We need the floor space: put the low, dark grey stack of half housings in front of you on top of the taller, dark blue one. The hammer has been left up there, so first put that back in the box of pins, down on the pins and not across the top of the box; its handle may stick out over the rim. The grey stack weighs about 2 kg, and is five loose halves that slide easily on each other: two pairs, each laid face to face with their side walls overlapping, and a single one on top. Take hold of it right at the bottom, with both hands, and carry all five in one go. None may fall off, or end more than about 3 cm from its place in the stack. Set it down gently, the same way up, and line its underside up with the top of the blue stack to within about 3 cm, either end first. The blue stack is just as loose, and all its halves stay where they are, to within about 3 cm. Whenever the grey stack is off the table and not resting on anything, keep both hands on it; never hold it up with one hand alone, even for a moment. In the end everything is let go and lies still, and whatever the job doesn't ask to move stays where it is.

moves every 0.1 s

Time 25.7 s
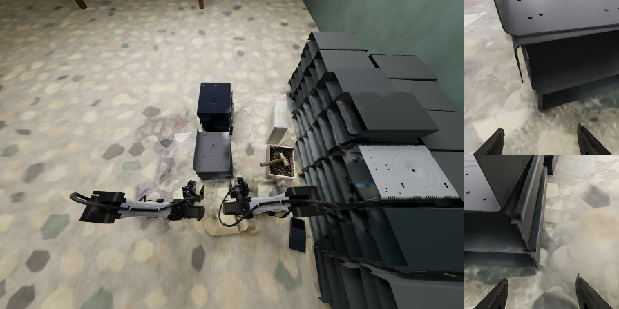C567 R506697291482545587598508516063 L447699287523549584597497475068

R496517501504491490500 L502505506507498501500
R498515501503493491500 L501504505506498502500
R500513500502494491500 L499503505506499502500
R502511500501495492500 L500500504505499501500
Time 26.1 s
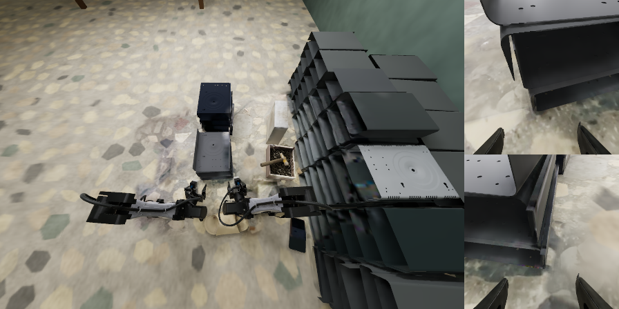C567 R503700291477543587597504523063 L449701287523546586597498475068

R501511501501496494500 L499500504505499501500
R500512501501496495500 L499501504505499502500
R500513501501496494500 L500502504505499502500
R502511501501496493500 L499501504504499502500
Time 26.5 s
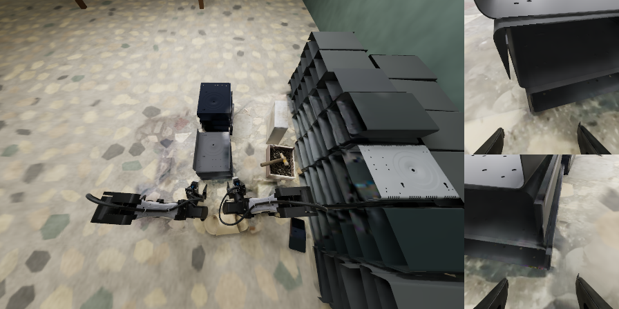C567 R502702291475541588596504526063 L450703288523545586597498476068

R503509500500497494500 L498499504504499502500
R504507500500498494500 L498497504504499501500
R503506499499498496500 L497497504504499502500
R503506499499499497500 L497497503503499502500
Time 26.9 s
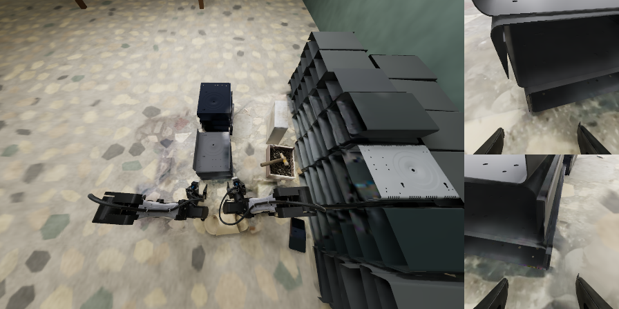C567 R502703292475541588596501527063 L450703288523545587597498476068

R503505499499499497500 L497497503503499502500
R503505499499499497500 L497497503503499502500
R502505499499499497500 L498497503503499501500
R502505499499499497500 L498497503503499501500
R502505499499499497500 L498497503503499501500
R502505499499499497500 L498497503503499501500
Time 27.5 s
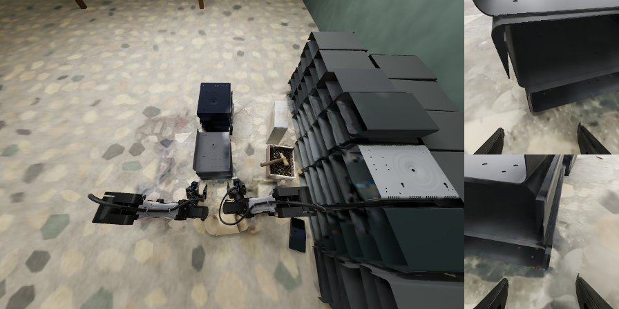C567 R502703292475541588596501527063 L450703288522545587597498476068

R502505499499499498500 L498497503503499501500
R502505499 L498497503503499501500
R502504499 L498498502
R502504499 L499499502
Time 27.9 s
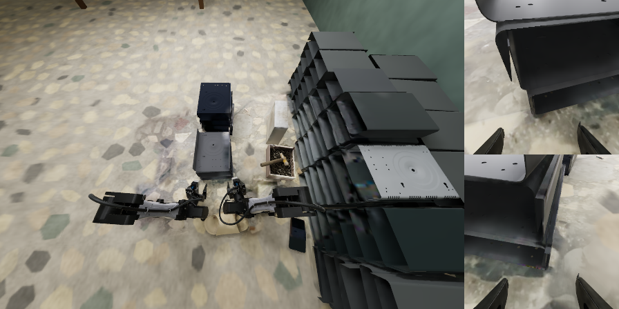C567 R502703292475541588596501527063 L450703288522543588597499476068

R502504499
R502504499
R502504499
R501504499
R501504499
R501504499
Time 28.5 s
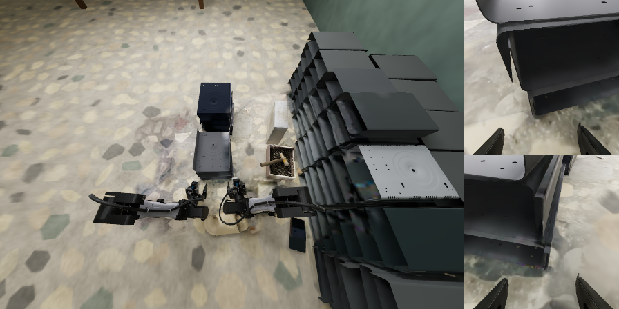C567 R502703292475541588596500527063 L450702288521542588597500477068

R501503499
R501503499
R501503499
R501503499
R501503499
R500504502499500499500 L499501503501498500500
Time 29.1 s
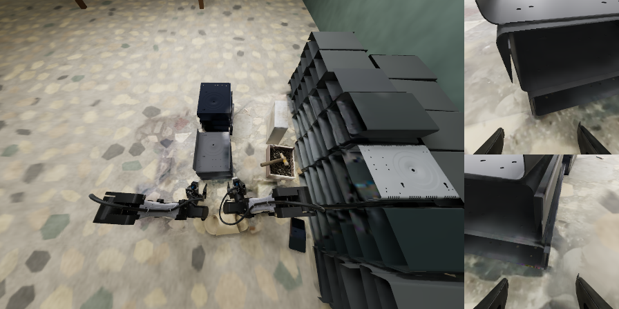C567 R502703292475541588596500527063 L450702289521542588597500477068

R500506504500502499500 L498503506502497500500
R500508510502504499500 L498505511504493500500
R499509513504506499500 L497506514505491500500
R500508517506507498500 L498505517506490499500
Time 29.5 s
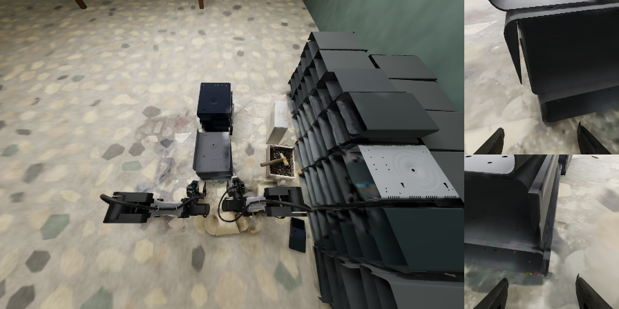C567 R502706295479538590597501522063 L447706292513539591599505484068

R501507518506508498500 L503501518506489495500
R500505519506507498500 L505499519506490495500
R498503519506507498500 L506498520506491495500
R498502519506506498500 L505498520506492496500
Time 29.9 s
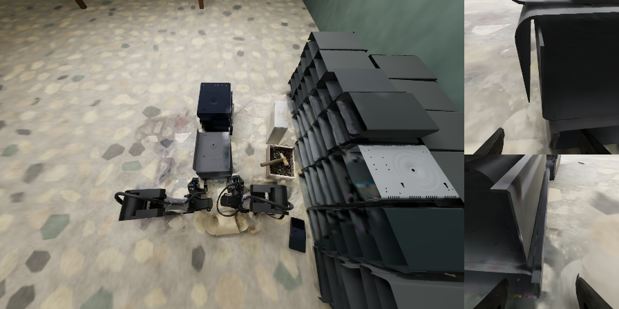C567 R502708300486533593599501515063 L446707298505534594600502494068

R496501518505505498500 L505498518506493499500
R496500514504504497500 L505498513504495501500
R495502511503502497494 L506498511503496500490
R494502509502502499494 L507499510503497498490
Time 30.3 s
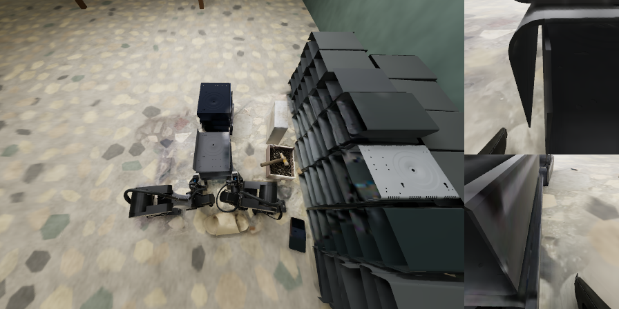C567 R503709305492529595600500509059 L446708303497530595600501502060

R495503509 L507500509503497499495
R494504506501501499493 L506502506502499500493
R493506504501500500493 L507504504501499499493
R494505502 L506505502
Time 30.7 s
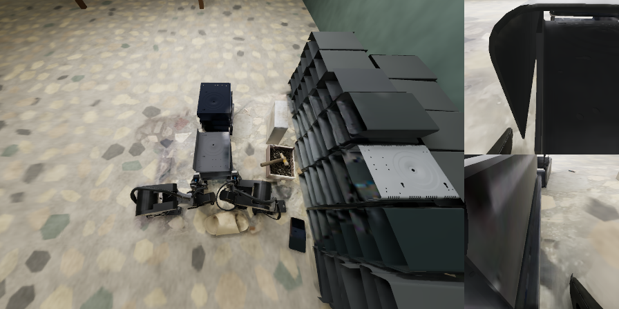C567 R502710307493526596600501507051 L446708305495526596600501505052

R496506501 L505506502
R495508501498499498500 L506508501
R495509501498499498460 L505508501497501499460
R495509500497498498460 L505508501497501498460
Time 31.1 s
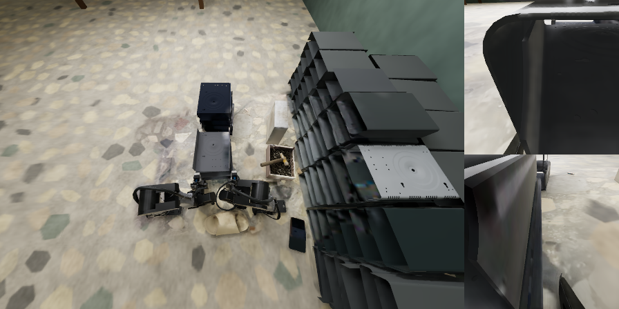C567 R502710308494525597600502506030 L446708305494524597600503505030

R498509499497498497470 L505509500495501498471
R500500500500500500500 L500500500500500500500
R500500500500500500507 L500500500500500500507
R500501500500500500507 L500501500500500500507
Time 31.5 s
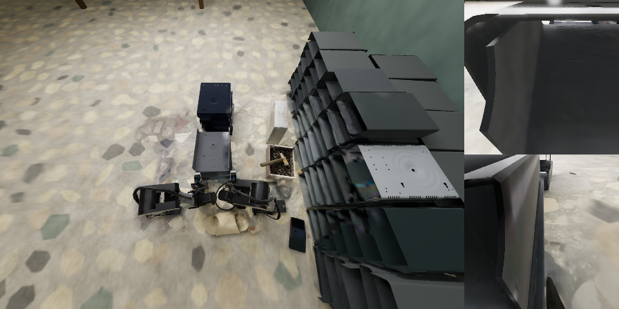C567 R500710308493525597600502506007 L447708305495524597600501505007

R500501500500500500505 L499501500500500500505
hold
hold
R499502500499500499500 L499502500498501500500
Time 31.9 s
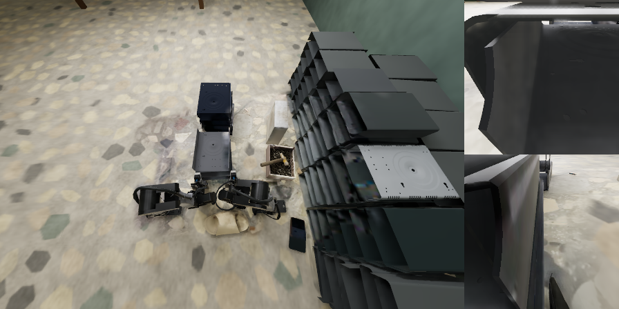C567 R500710308493525597600502506012 L447708305495524597600501505012

R499503500498500498500 L498503500497501500500
R498504500497500498500 L498504500496502500500
R496504500496500498500 L497505500495502500500
R495504499496499499488 L497505499495502500488
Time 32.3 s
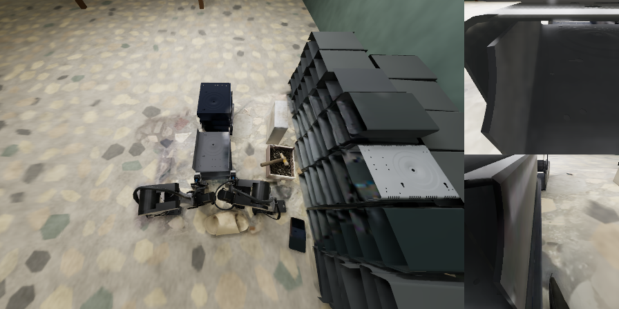C567 R500710308496525597600500504009 L447708305496524597600501503009

R495504499496499500488 L497505499495502500488
R498504499497499500495 L498505499495501500495
R498504499497498500495 L498505499495501500495
R498504499497498500495 L499504499496501499495
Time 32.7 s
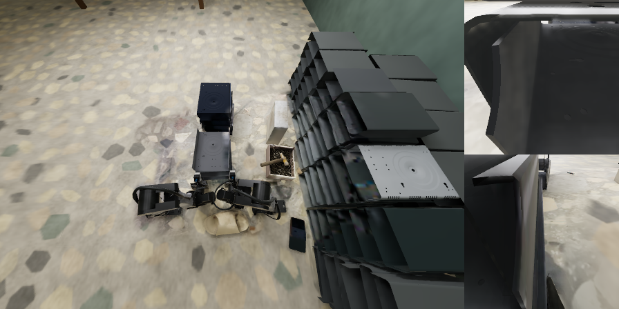C567 R500710308496526597600500504006 L447708305497524597600501503006

R498504499497498499495 L499504499496501500495
R499505499497498499495 L499504499496501500495
R498504499497498499495 L499504499496501500495
R498504499497498499495 L499504499496501500495
R498505499497498499495 L499504499496501500495
R498504499497498499495 L499504499496501500495
R499504499497498499495 L499504499496501499495
R498504499497498499495 L499504499496501499495
R499499499499499500495 L499498500499501500495
R500493500501500500495 L499492500502500501495
R500484500504500500495 L499485500504500501495
R500476500507500500495 L499477500507500501495
R500466500510500500495 L499466500510500502495
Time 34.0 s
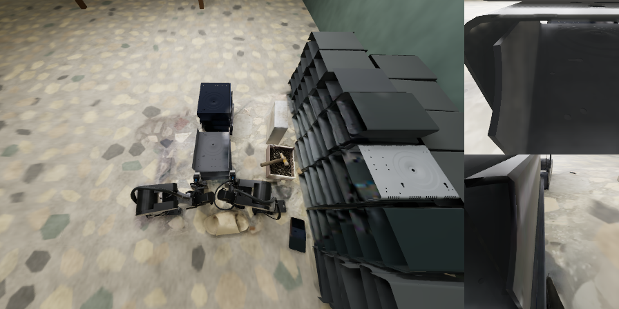C567 R500709308493526596600500507006 L447707305498525597600501502006

R502457502514502500495 L499457501514499502495
R502450502515504500495 L499450501516498502495
R503445503515506499494 L498444502517495503495
R503445503514507499494 L498444501516494504495
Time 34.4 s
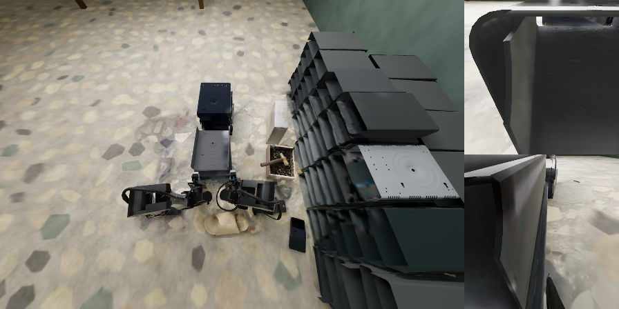C567 R500704308489522597599500511007 L447702305502523597600499498006

R503449502512508499494 L499447501515493503495
R502458501511508500494 L498456500513494503495
R502464501510508500494 L499463500513494503495
R502468501510508500494 L498466500513493503495
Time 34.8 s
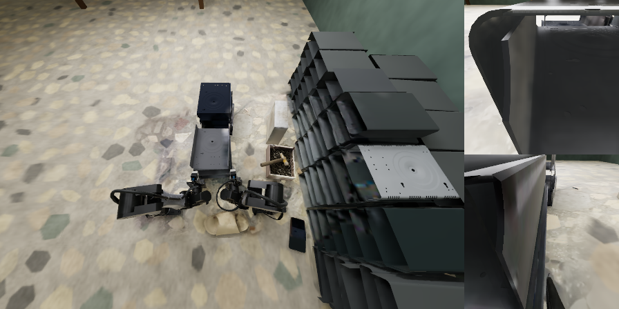C567 R500700308489520597599500511007 L447699306502522598600500498006

R502469501510508500494 L498467500513493503495
R501469501510508500494 L498467500513493503495
R502469501510508500494 L498466500513493503495
R502469501510508501494 L498466500513493503495
R502469501510508500494 L498466500513493503495
R502469501510508500494 L498466500513493503495
R502469501510508500494 L498466500513493503495
R502469501510508500494 L498466500513493503495
R502469501510508500494 L498466500513493503495
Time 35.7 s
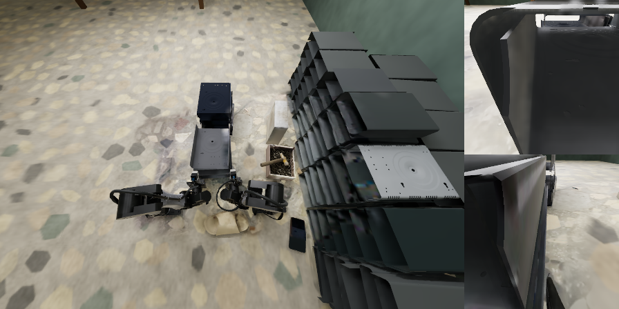C567 R500700308489520597599500511006 L447698306503522598600500497006

R502469501510508500494 L498468500513493502495
R502469502510508500494 L498468500513493502495
R502471502509508500494 L498469500512493502495
R502473501509507500494 L498471500512493502495
